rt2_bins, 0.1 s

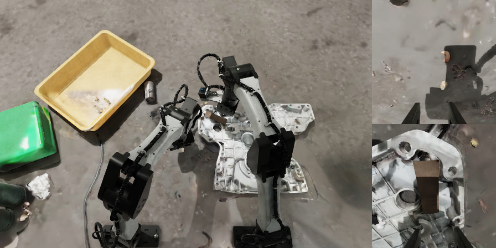R 449 -112 94, 0 4 -100, 93 -35 -1, 37. L 322 67 59, 0 3 -100, 28 -96 -3, 31. Camera 63 36 885, 38 0 -92, 1 -100 0

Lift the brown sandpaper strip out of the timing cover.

0 128 128 126 128 128 128 155 127 127 126 128 128 128 171
